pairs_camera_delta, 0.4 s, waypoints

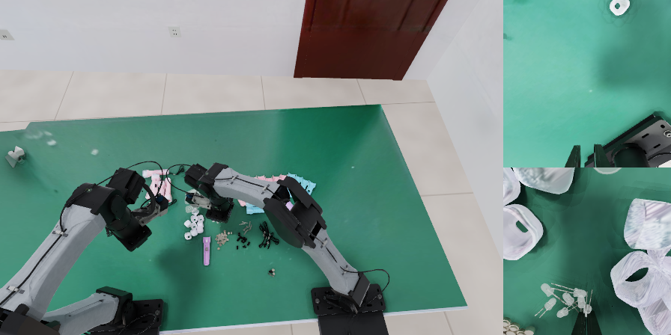R -93 158 942, 2 52 85, 26 -82 50, 4. L -303 193 766, 0 53 85, 75 56 -35, 12. Camera 900, 0 -52 -85

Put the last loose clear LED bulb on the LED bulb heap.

R: position x=-1 y=-3 z=-1 rotation rx=+0.0 ry=-0.2 rz=+0.8 grip=+13 | L: position x=+0 y=+0 z=+0 grip=-1
